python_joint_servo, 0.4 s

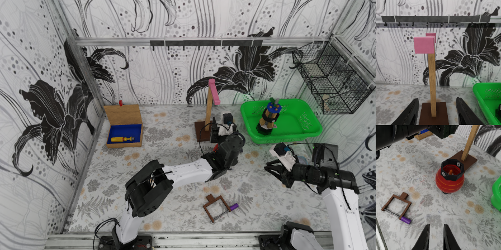R joints -13 51 53 -61 -46 -50, 213 -231 232, 51 62 -59, 77 -64 -1, 20. L joints -59 115 83 30 -62 -2, 394 -64 286, 100 6 2, 6 -100 -2, 47. Camera -143 68 919, 63 0 -78, -1 -100 0
right.servo_j([-0.234, 0.884, 0.918, -1.071, -0.811, -0.865])
right.gripper.move(0.020)
left.servo_j([-1.032, 2.000, 1.442, 0.528, -1.089, -0.028])
left.gripper.move(0.047)

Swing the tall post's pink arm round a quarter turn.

right.gripper.move(0.019)
left.servo_j([-1.030, 2.005, 1.401, 0.279, -1.094, -0.309])
